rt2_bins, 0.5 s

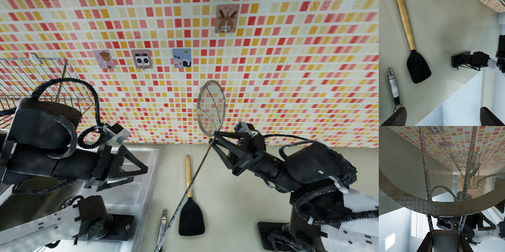R 135 -51 323, 37 89 28, 3 29 -96, 26. L 68 145 264, 17 -74 -65, -7 -67 74, 78. Camera -80 -4 565, 73 6 -68, 5 -100 -3

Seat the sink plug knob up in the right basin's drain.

0 128 128 129 128 128 128 255 108 85 174 84 135 113 41
